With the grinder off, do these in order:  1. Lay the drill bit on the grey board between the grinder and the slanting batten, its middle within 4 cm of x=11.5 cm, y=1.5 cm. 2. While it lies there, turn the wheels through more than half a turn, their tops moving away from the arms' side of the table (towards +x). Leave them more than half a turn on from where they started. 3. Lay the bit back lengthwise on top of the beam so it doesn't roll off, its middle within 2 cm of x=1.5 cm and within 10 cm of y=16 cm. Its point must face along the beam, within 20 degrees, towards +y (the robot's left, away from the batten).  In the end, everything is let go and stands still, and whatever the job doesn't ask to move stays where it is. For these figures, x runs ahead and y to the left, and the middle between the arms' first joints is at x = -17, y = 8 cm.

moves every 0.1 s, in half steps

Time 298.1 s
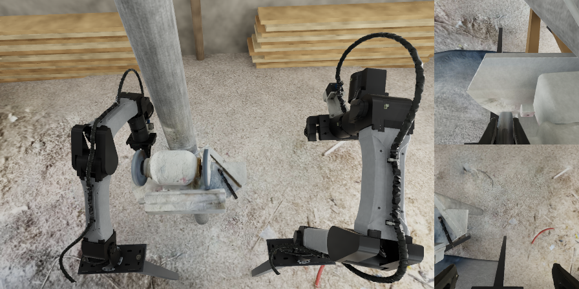C558 R574637345497589546600501503093 L427702363500595468600498495017

L504496486490498497500
L504496486490498497500
L503496488493498496500
L503496488493498496500
L503496488495500496500
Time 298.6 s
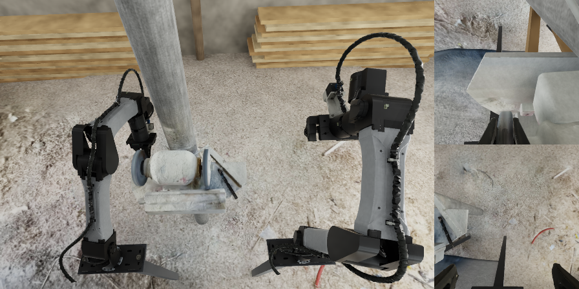C558 R574637345497589546600501503093 L427702363500594467600498495017

L503496488494500498500
L503496488494500498500
R490512499498498499460 L503496488494498498516
R478522496496494501460 L503496488494498498516
R460544493493490502460 L501496488494500498510
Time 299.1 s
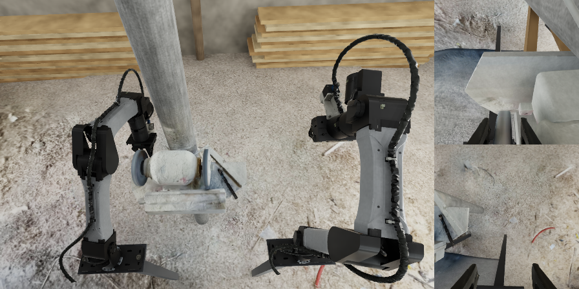C558 R572640345496590543600502506049 L427702363502594466600497496032

R447552488493488502472 L501498490
R445552487496490501482 L499498489
R446550491498490501500 L498494493498500501500
R448552494498492501500 L498490499499500502500
R445554495496492501500 L497486503504500501500
